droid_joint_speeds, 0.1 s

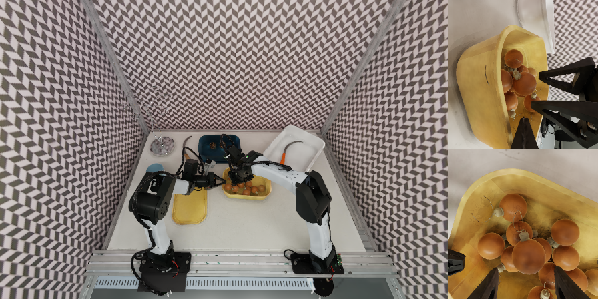R joints 44 119 99 -55 7 23, 343 3 84, 25 10 -96, 35 -94 0, 53. L joints -13 107 43 24 61 -41, 336 74 77, 16 -94 -31, -18 -34 92, 0. Camera -111 64 882, 63 1 -78, 1 -100 0

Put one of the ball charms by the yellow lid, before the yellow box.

[0.00, 0.03, -0.03, 0.06, 0.00, 0.00, 0.44, 0.01, 0.03, -0.03, 0.12, 0.04, -0.06, 1.00]
